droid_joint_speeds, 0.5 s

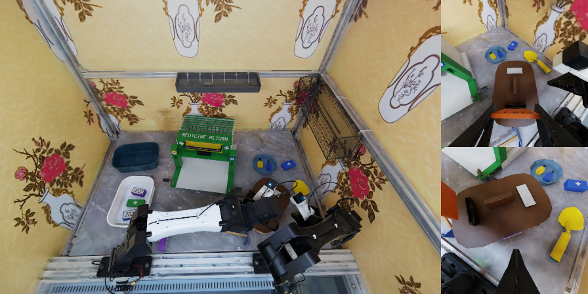R joints -67 62 41 -76 -41 -101, 149 -375 121, 57 34 -75, 52 -86 0, 0. L joints -82 122 116 -41 -31 -28, 169 -236 220, 60 -50 -63, -65 -76 -2, 60. Camera -130 -64 895, 64 -2 -77, -2 -100 1

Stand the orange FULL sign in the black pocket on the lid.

[0.00, 0.00, 0.00, 0.00, 0.00, 0.00, 1.00, 0.00, 0.00, 0.00, 0.01, 0.00, 0.00, 0.47]
